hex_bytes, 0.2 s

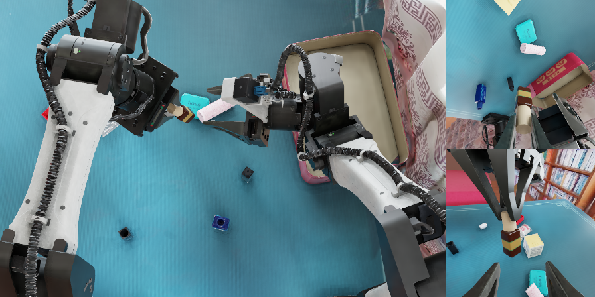R -16 893 277, -96 23 14, 13 -4 99, 49. L -80 859 266, 40 91 6, 52 -28 81, 16. Camera 1058, 0 97 23, 100 0 0

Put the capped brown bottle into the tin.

8038037FC7FD80080E7897EC84A7B57D778E41AFF5
